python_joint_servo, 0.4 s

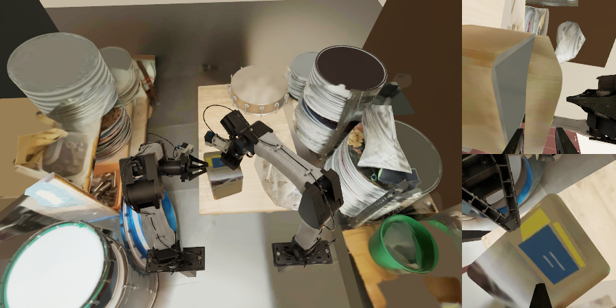R joints 36 98 91 -61 -13 -24, 299 34 186, 16 39 -91, 89 -46 -4, 0. L joints 10 112 67 -80 79 28, 297 113 145, 6 -99 -16, 14 -15 98, 31. Camera -146 31 964, 52 -2 -85, -5 -100 -1
right.servo_j([0.625, 1.712, 1.581, -1.060, -0.226, -0.410])
right.gripper.move(0.000)
left.servo_j([0.166, 1.958, 1.170, -1.405, 1.377, 0.494])
left.gripper.move(0.031)

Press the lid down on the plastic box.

right.servo_j([0.685, 1.779, 1.536, -1.005, -0.070, -0.200])
left.servo_j([0.359, 1.708, 0.904, -0.948, 1.388, 0.171])
left.gripper.move(0.055)
